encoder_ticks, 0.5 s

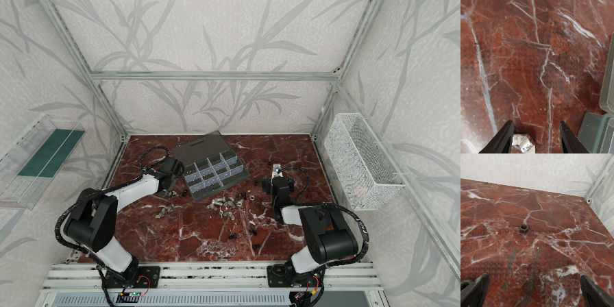R joints 12 89 24 40 20 -3, 387 -283 85, 90 -16 -40, -9 -98 19, 93. L joints -23 97 59 -29 -29 -75, 369 241 66, 50 32 -81, 79 -56 26, 46. Camera -118 -66 885, 63 0 -78, 0 -100 0
2182,3057,2322,2500,2278,2016,93,1791,3149,2714,1719,1717,1190,46

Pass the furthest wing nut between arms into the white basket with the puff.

2182,3057,2322,2500,2277,2016,93,1819,3228,2851,1505,1889,945,46
